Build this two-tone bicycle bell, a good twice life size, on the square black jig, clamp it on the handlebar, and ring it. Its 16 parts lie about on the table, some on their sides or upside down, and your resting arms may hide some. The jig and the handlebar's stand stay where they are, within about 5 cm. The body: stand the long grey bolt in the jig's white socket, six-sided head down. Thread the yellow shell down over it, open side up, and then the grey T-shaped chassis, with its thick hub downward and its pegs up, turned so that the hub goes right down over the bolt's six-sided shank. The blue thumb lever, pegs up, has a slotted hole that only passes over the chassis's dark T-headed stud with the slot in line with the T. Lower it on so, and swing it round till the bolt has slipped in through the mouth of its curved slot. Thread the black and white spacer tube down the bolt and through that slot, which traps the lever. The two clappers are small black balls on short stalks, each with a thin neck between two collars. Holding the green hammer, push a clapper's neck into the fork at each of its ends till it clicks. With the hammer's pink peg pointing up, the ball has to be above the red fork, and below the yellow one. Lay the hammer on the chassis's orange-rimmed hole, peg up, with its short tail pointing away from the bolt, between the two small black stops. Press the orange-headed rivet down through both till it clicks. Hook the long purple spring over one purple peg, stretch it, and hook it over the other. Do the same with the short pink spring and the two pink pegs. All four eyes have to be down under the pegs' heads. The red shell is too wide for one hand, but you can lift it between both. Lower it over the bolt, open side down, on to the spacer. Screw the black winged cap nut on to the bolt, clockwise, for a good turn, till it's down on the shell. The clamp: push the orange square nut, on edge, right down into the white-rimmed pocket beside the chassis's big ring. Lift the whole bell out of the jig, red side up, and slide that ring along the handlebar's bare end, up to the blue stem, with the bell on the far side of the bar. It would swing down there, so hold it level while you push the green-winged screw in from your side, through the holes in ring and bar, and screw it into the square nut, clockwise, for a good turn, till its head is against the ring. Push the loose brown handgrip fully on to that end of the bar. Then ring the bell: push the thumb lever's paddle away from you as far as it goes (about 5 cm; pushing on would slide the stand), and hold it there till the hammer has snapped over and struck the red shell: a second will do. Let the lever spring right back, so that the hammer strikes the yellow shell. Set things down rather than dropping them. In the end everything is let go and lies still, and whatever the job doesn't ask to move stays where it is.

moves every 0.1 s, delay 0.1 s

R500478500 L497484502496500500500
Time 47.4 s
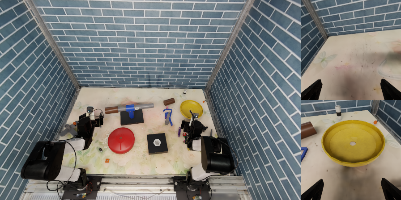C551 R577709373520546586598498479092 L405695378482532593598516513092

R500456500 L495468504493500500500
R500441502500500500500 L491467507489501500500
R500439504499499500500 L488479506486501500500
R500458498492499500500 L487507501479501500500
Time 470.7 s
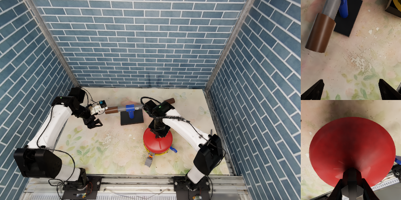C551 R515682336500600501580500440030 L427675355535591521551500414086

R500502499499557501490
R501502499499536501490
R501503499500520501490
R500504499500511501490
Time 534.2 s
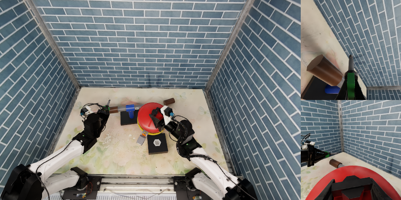C551 R508647353427495569569498573054 L438670372505523597540410519008

R496500515491493494490 L515517490503491490492
R497496517493492495490 L512515491504489489492
R496497520493490495490 L515513489505489487492
R496495527492489495490 L521517486505489486492
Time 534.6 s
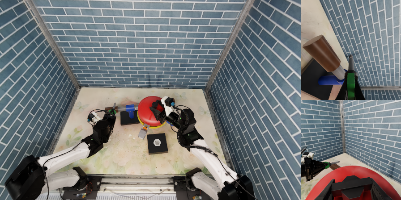C551 R508639360424496565565498576054 L447673368504519598530406517008

R497501521493492495490 L513515488503491489492
R497503521493491495490 L511514489504490489492
R496506525493489495490 L513513488504490488492
R496505533492487495490 L520518485504490487492
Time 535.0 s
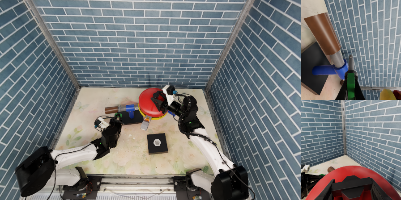C551 R509631369420497560560497580054 L456676364502515599518403515008

R498510526492490495490 L514516488503492490492
R499514527492490495490 L513512489504490488492
R498517529492488496490 L517509489506490487492
R497517537491487496490 L524511487506490486492
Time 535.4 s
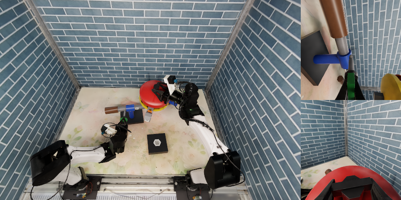C551 R510626380416497554554496584054 L464682360499513599508401513008

R497522529491489496490 L518509489505492489492
R500527529491490496490 L515507490505491488492
R500530530491489496490 L517508489505490487492
R499531537491487496490 L524514486505491486492
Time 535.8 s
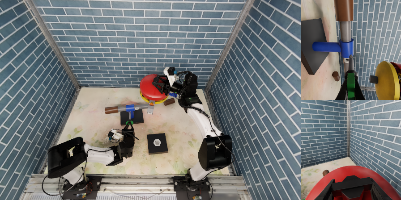C551 R510625391411498545545494589054 L474684356496508600496400508008

R499533530490490496490 L518514488503493490492
R501540528489491496490 L515514488503492490492
R500544527488490497490 L517513488504491489492
R500545533489488497490 L524517485504491488492
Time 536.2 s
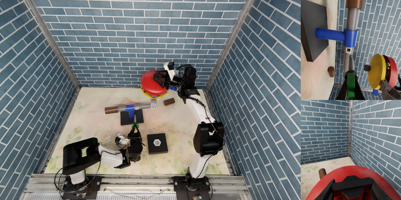C551 R510628403407498536536492593054 L484687352492504600481402502008

R500544526488491497490 L518517487503493492492
R502550525487492497490 L505512492502494496492
R502553523487492497490 L495508497501495499492
R501554526488490497490 L493507499500496501492
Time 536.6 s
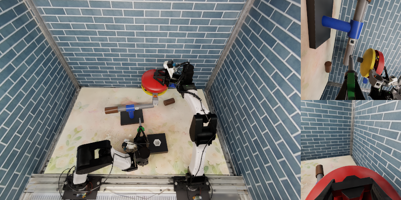C551 R511634412405499530530492595054 L490689348490502599473404499008

R501550520488493498490 L495509500499497504492
R502556518486493498490 L495510500499498505492
R502559516486493498490 L496510500499498505492
R501559518488492498490 L497509500499498505492
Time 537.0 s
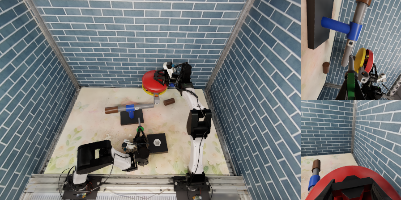C551 R511643420403500525524491597054 L489689348488501599471404498008

R501555515488494498490 L497507500499499504492
R502554512487495498490 L498504500499500503492
R502549509486495498490 L498503500
R501544507487495498490 L498503500
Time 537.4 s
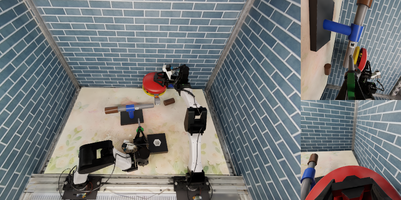C551 R511652426402501520520490597054 L489690348487501599473404498008

R501542506486495498490 L498502500
R501541504485496499490
R501541503485496499490
R502541502484496499490
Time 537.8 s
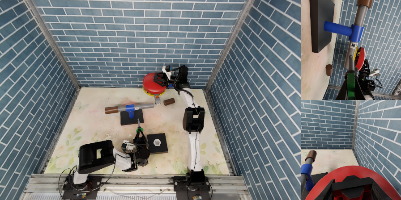C551 R511657429402501518518489598054 L488691348487502599476403499008

R502538502485496499490
R502537501485497499490 L501498500
R502537501485497499490 L501498500
R501535500485497499490 L501498500
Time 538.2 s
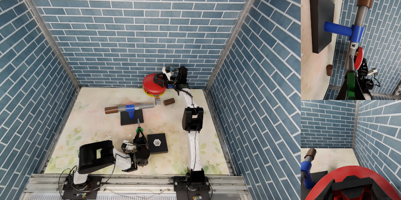C551 R511659430401501517517489598054 L488691348487502599476403499008

R501533499485497499490 L500498500
R501532498485497498490 L500498500
R501531497485497499490 L500498500
R502530497485498499490 L500498500
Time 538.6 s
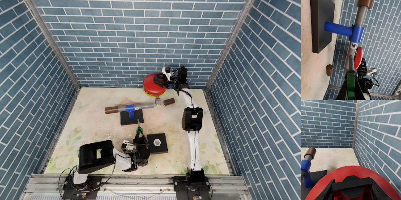C551 R511660431401501516516488598054 L488691348487502599476403499008

R501532497484498499490 L500498500
R501531497484498499490 L500498500
R501527498486498499490 L500498500
R500522498488499499490 L500498500
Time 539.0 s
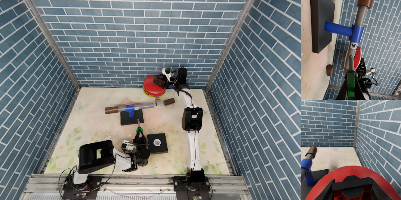C551 R512663430401502515515492599054 L488691348487502599476403499008

R500516498490499499490
R500508498493499500490
R500502498496500500490
R500497499
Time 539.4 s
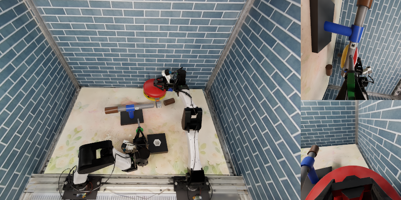C551 R512669430401504515515500599054 L488691348487502599475403498008

R500496499
R500494499
R500493499
R500493499
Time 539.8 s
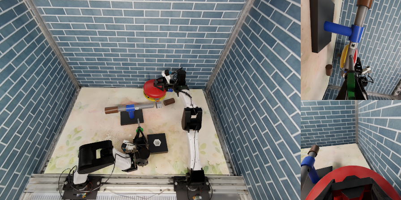C551 R512670430401504514515502599054 L488691348487502599475403498008

R498492498503500500490
R495491497504501499490
R493490496505501499490
R491488496507501498490
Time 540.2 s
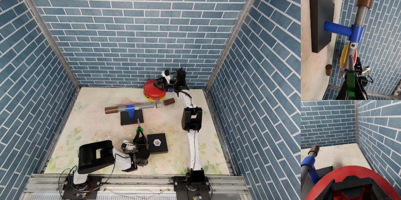C551 R512671430401505514515504599054 L488691348487502599475403498008

R494482497508502498490
R491478497508502499490
R488477496507501499490
R486476495507501499490
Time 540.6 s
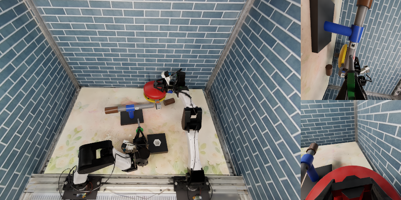C551 R512673430401506516516504599054 L488691348487502599475403498008

R485474494508501500490
R484474494507501500490
R486473494508501500490
R486471495508501500490
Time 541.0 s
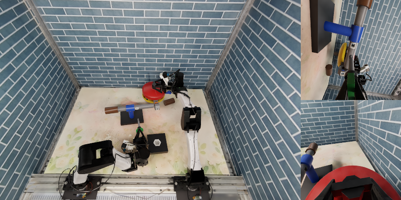C551 R509675430401506515516504599054 L488691348487502599475403498008

R486470495508502500490
R487470496508502500490
R486470495508503500490
R483470495507504500490
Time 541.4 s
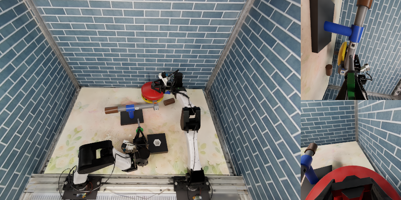C551 R507675429402506516516504599054 L488691348487502599475403498008

R482470495507505500490
R478471495507504500490
R475471495507503501490
R474471494507503501490
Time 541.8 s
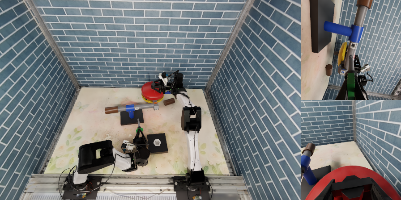C551 R508674429402507519519503598054 L488691348487502599475403498008

R471471494507502500490
R469471493507502500490
R467470492508501500490
R500500500500500500490
